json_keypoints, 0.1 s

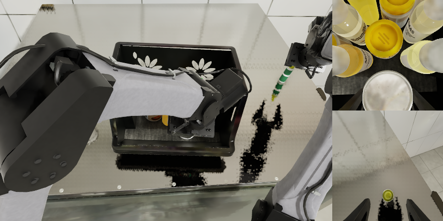R 473 -516 109, 69 -31 -66, -42 -91 -1, 52. L 286 -127 55, 48 -7 -87, -17 -99 -2, 64. Camera -74 3 556, 63 -12 -76, -12 -99 5
{"right": {"points": [390.7, -478.5, 187.8, 488.5, -483.0, 109.5, 458.1, -548.6, 108.8]}, "left": {"points": [228.1, -119.0, 160.0, 278.5, -168.9, 54.4, 293.0, -85.8, 55.8]}}

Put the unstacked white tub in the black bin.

{"right": {"points": [397.0, -479.5, 172.5, 495.6, -483.6, 95.1, 465.3, -550.0, 94.5]}, "left": {"points": [233.3, -121.5, 152.9, 287.9, -152.4, 48.4, 295.3, -110.0, 48.6]}}
